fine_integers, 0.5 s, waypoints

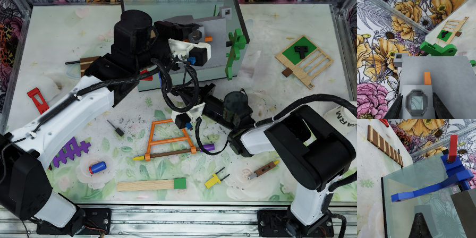R 357 14 117, 56 82 -7, 38 -18 91, 0. L 419 -23 276, 56 -77 -29, -55 -9 -83, 38. Camera -1 3 844, 34 2 -94, 1 -100 -2
35659,1360,11729,10874,19345,20546,0,41936,-2269,27591,-13544,20722,-18312,3800

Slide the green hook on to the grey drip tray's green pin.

35659,1360,11749,10866,19338,20552,48,41571,-2046,27521,-13451,20675,-18392,0
